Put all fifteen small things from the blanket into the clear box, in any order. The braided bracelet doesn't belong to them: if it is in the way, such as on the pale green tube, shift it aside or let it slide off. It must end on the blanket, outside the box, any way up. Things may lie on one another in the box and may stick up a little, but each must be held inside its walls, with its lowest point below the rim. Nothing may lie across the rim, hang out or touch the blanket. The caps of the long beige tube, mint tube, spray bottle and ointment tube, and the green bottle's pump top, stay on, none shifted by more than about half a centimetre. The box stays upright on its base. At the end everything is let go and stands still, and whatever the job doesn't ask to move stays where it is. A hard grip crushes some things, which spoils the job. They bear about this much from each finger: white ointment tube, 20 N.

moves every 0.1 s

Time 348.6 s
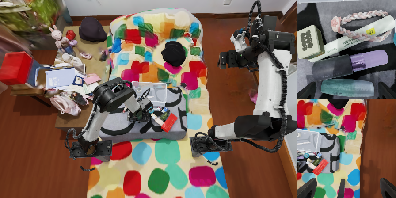C561 R585631369496588547600500507094 L482744348501598521599501490089

L502507499
L502505499
L501504499
L501505499
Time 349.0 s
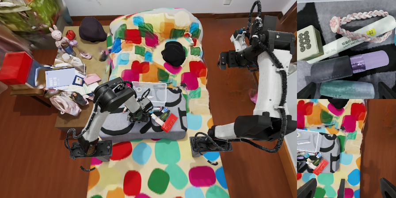C561 R585631369496588547600500507094 L482745348501598521599501490089

L500505499
L501504498
L503501499
L504500501
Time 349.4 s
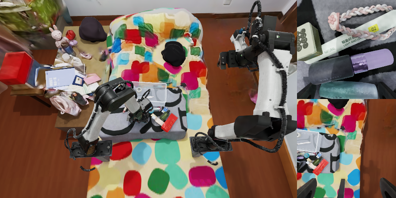C561 R585631369496588547600500507094 L482746347501598520599502488089

L503500501
L503500501
L502499501
L501499501
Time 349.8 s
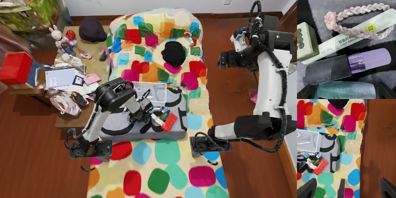C561 R585631369496588547600500507094 L482746347501598519599501487089

hold
hold
hold
L500500501501499500470
L500500501501499500470
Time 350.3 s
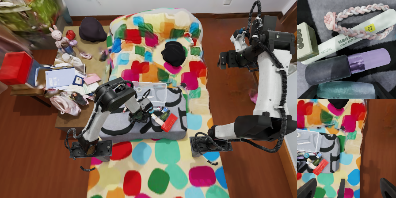C561 R585631369496588547600500507094 L482746347502598519599501487073

L500500501501500500484
L500500501500500500490
L500500501500499500490
L500500501500500500490
L501490502
L501480502
L502457503500499499490
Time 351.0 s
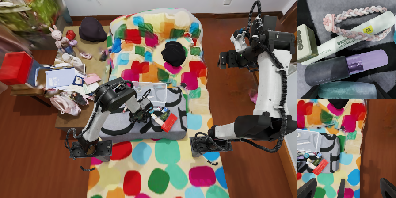C561 R585631369496588547600500507094 L483745348502598519599501487071

L502434504
L506420515501499496490
L507421522499499495490
L504443527497499497490
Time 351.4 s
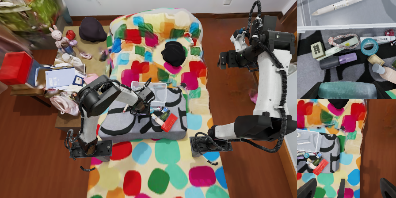C561 R585631369496588547600500507094 L488723356509597524599494489071

L501462526495500499490
L500474524494501500490
L499483514494502501490
L501492517494502500490
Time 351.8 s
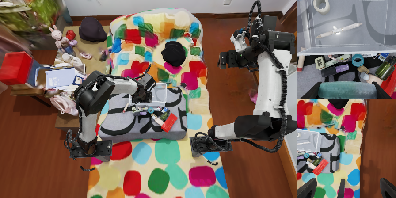C561 R585631369496588547600500507094 L491713367512596525599490491071

L502500520493502501490
L505502528493501500490
L503500522495501499490
L504500523496501499490
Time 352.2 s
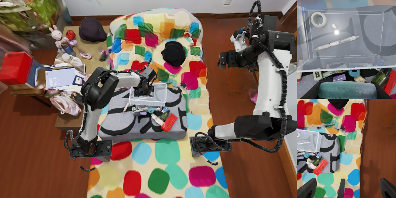C561 R585631369496588547600500507094 L494713377513596523599488492071

L506502525496502498490
L510505533496501498490
L506505524496501498490
L504509522495501498490
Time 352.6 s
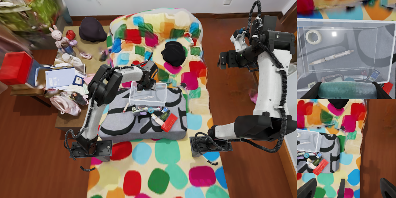C561 R585631369496588547600500507094 L498714388516596523599485493071

L506512523495502498490
L509517530495501498490
L505514521496501498490
L502521515496501498490
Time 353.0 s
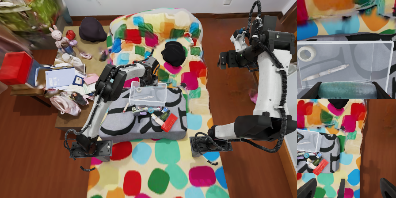C561 R585631369496588547600500507094 L502719398519596522598482493071

L502526513495501498490
L506534520496501496490
L503528514497501497490
L499527506497501498490
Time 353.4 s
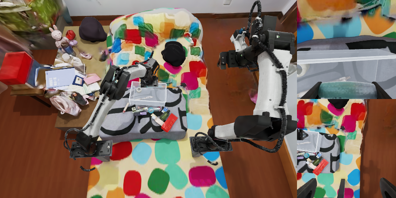C561 R585631369496588547600500507094 L503729402520596519598481495071

L501523504498501497490
L504522506500502496490
L504522507501501496490
L503518508501501496490
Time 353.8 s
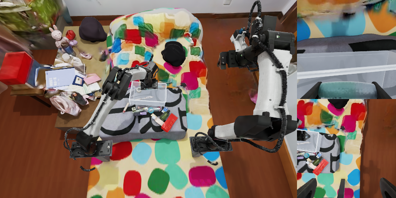C561 R585631369496588547600500507094 L503736402520596517598480495071

L503513508502501496490
L503510508502501496490
L502507508502501496490
L503507506501501497490
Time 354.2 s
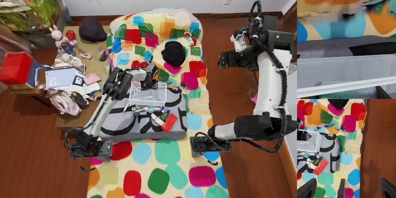C561 R585631369496588547600500507094 L503739403522596518598479494071

L503509503
L504510502
L504509502
L505506503
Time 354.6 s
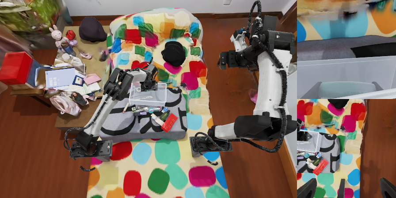C561 R585631369496588547600500507094 L503742402521596517598479495071

L505502503
L505500504501501497490
L505500503
L505500503
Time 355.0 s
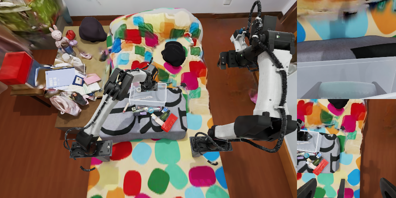C561 R585631369496588547600500507094 L503742403522596518598479494071

L505500503
L504500502
L502500502
L501501501
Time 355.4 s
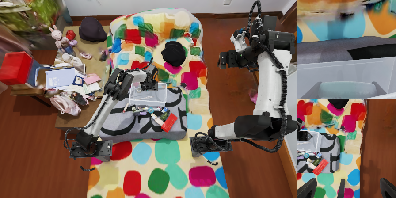C561 R585631369496588547600500507094 L504742403524595518597477494071

hold
hold
hold
hold
hold
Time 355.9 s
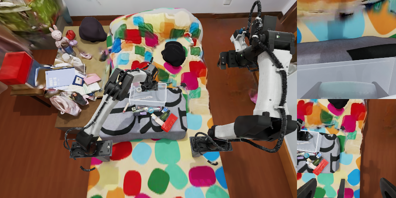C561 R585631369496588547600500507094 L505743403524595518597477494071

L499499500500500500514
L499499500500500500509
L500489501500500500506
L501479503
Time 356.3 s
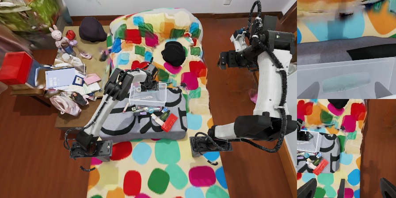C561 R585631369496588547600500507094 L505742403524595518597476493080

L501462502500504502500
L499447500500508504500
L496439493500515506500
L494432489500520508500
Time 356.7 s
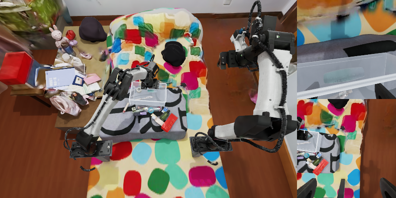C561 R585631369496588547600500507094 L505736403523596515597480485080

L492428484502523508500
L490430479503525508500
L485439469504526509500
L480451459503527511500
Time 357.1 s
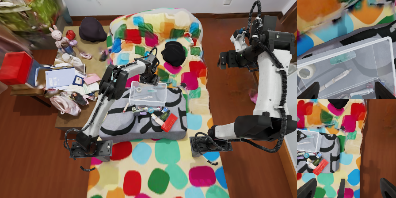C561 R585631369496588547600500507094 L503720400523596515591484463080

L477465453502527512500
L478471453504528511500
L479476452505528511500
L481476454507528509500
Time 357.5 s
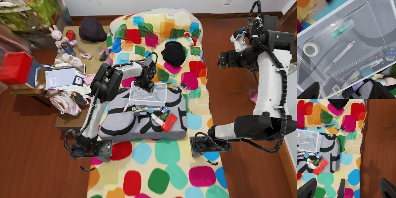C561 R585631369496588547600500507094 L495716385516598508580492440080

L484477461510528507500
L485479464512528506500
L485484466513528505500
L485488466513528504500
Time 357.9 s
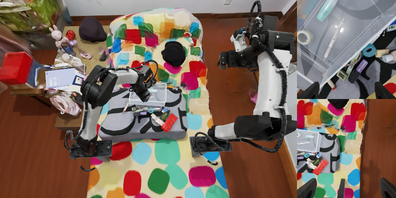C561 R585631369496588547600500507094 L488715371513599509561499421080

L486494468514528504500
L487498470514528503500
L490506475515527502500
L492511479515527502500
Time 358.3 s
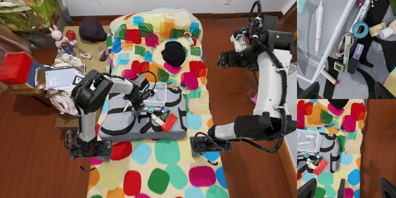C561 R585631369496588547600500507094 L482720359513598512538506408080

L495517487515527501500
L499517494515525500500
L503511501514520499500
L504511503511515499500
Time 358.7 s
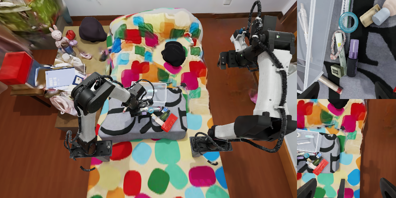C561 R585631369496588547600500507094 L481726356517597519517516403080

L502514502508510500500
L498518497505507501500
L495518494503505502500
L495514495503504502500
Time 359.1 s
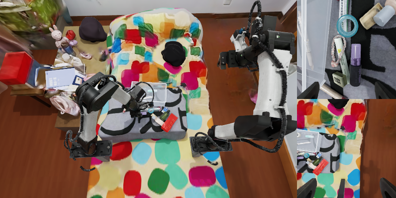C561 R585631369496588547600500507094 L481731357520596522510520403080

L496511496503503502500
L495510495502503502500
L494511494501502503500
L493512493501502503500
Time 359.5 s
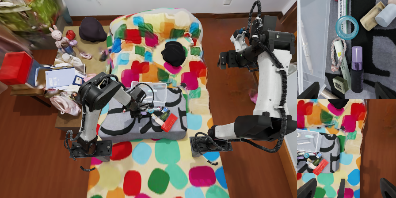C561 R585631369496588547600500507094 L482734358521595523507522403080

L493509493501501503500
L493506493501501503500
L493503493
L493503492
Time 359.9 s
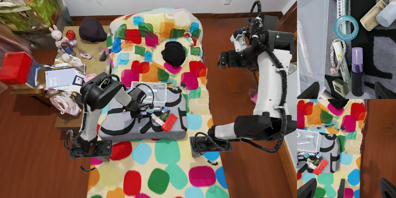C561 R585631369496588547600500507094 L482735358521595524506523403080

L492503491500500503500
L491503491499500503500
L493502493
L497500497
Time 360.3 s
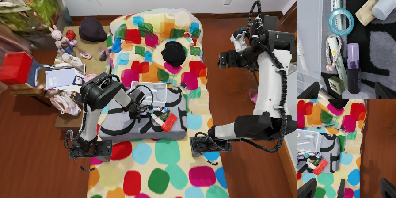C561 R585631369496588547600500507094 L480736357520595523506522403080

L499499498
L499499498
L500498499
L501498500
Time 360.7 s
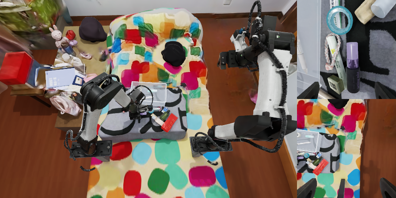C561 R585631369496588547600500507094 L480736356519595523506522403080

L501498500
L501498500
L501498500
L501498500
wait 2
L500501501500497500463
L500503501500495500463
L500509501500495500481
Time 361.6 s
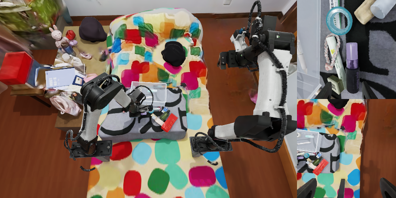C561 R585631369496588547600500507094 L480736356519595523506522403044

L500513501500496500500
L499516501500497500500
L500519501
L500518502
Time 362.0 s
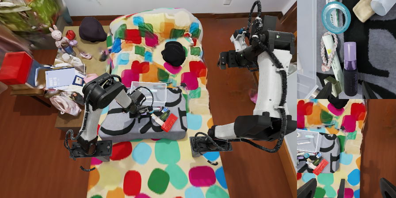C561 R585631369496588547600500507094 L480739355517596523507522403044

L501516503
L502515503501498499500
L502516503501498499500
L502514503501498499500
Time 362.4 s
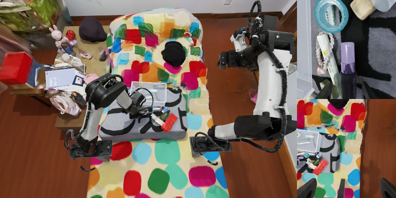C561 R585631369496588547600500507094 L479742355517596522507522403044

L502511503501497498500
L503507504502497498500
L502507504501498498500
L501507502
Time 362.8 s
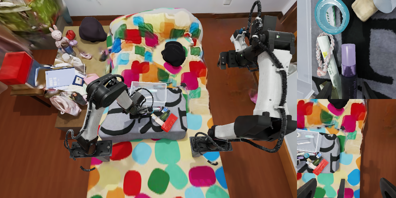C561 R585631369496588547600500507094 L480742356518596523507522403044

L501508502
L500507501
L500504502
L501501503
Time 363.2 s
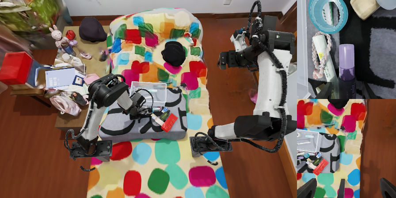C561 R585631369496588547600500507094 L480744355518596523508522403044

L501499503
hold
hold
hold
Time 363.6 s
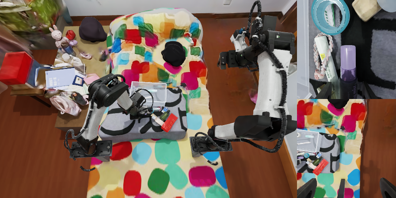C561 R585631369496588547600500507094 L480744356518595524509523403044

L501500500500500500469
L501500500500500500469
L500500500500500500484
L500500501500499500490
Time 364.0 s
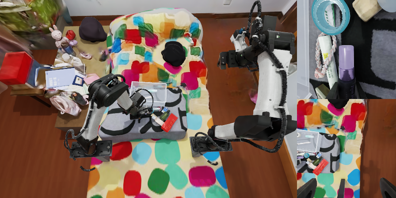C561 R585631369496588547600500507094 L480744356518595524509523403023

L500500501500500500490
L500500500500500501490
hold
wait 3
L500491500
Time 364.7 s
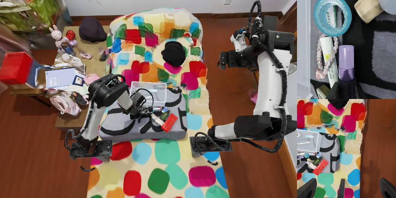C561 R585631369496588547600500507094 L480744356518595524509523403023

L501481502
L501457501
L502434502
L505419512502502498490
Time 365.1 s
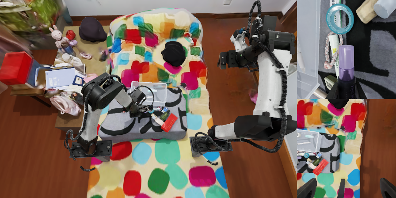C561 R585631369496588547600500507094 L481733357518595524509523403023

L506419518501503499490
L504444524499505501490
L499465527496506503490
L498480528495506504490
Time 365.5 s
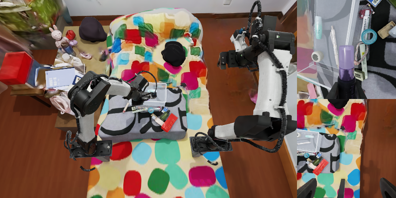C561 R585631369496588547600500507094 L486714369520594529508528404023

L498490517494506503490
L502500517494507502490
L503504519493508502490
L506503529494508501490
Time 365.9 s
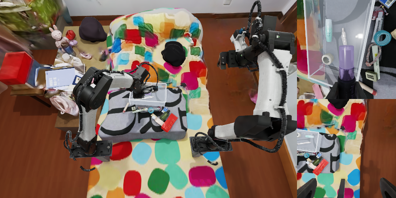C561 R585631369496588547600500507094 L487713379519595526504526404023

L505500525496507500490
L505503524496507500490
L507508524496507500490
L508514530495508500490
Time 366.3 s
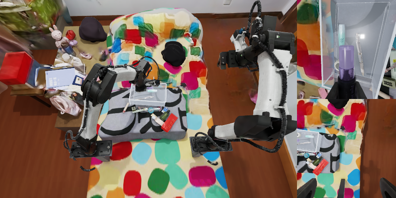C561 R585631369496588547600500507094 L491714390519595526500526404023

L505511522496506499490
L502520513496506499490
L501530506496506499490
L504540507496507499490
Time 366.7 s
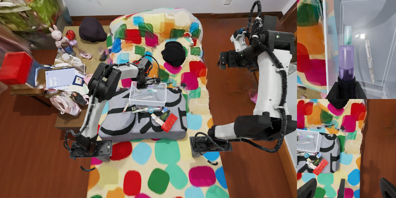C561 R585631369496588547600500507094 L492721396519596523497524403023

L503532506497506499490
L504526507499504497490
L505518508502503495490
L507517510503503494490
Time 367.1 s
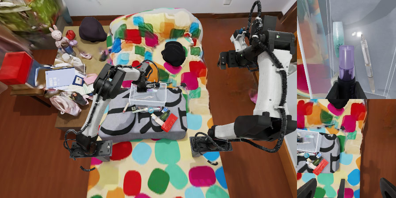C561 R585631369496588547600500507094 L491731396517597520494521402023

L506519508502503495490
L504520505501502496490
L503517504501502496490
L504512505501502496490
